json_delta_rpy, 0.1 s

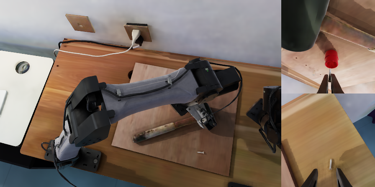R 273 -293 38, 48 -20 -85, -48 -88 -6, 34. L 250 -23 71, 14 15 -98, -79 61 -2, 6. Camera 50 -1 709, 29 17 -94, 22 -97 -11

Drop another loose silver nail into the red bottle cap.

{"right": {"position": {"x": -0.2, "y": 0.3, "z": 0.1}, "rotation": {"roll": -0.1, "pitch": 0.1, "yaw": 0.0}, "grip": 0.37}, "left": {"rotation": {"roll": 0.0, "pitch": 0.2, "yaw": -0.1}, "grip": 0.00}}
